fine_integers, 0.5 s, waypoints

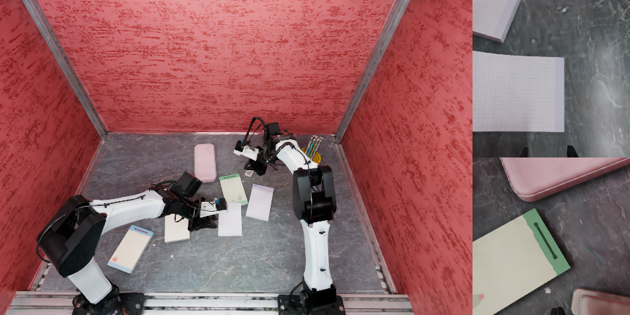R 479 -118 93, 16 58 -80, 96 -27 0, 0. L 249 4 76, -1 -63 -78, -100 -5 5, 23. Camera -118 -63 884, 63 -1 -77, 1 -100 2
47935,-11787,9317,-21162,-16086,-7110,0,24889,374,7592,18816,-17539,6148,2275

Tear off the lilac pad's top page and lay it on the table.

48378,-10727,8000,-21523,-16273,-6376,0,23985,71,7771,18353,-17719,6809,2400
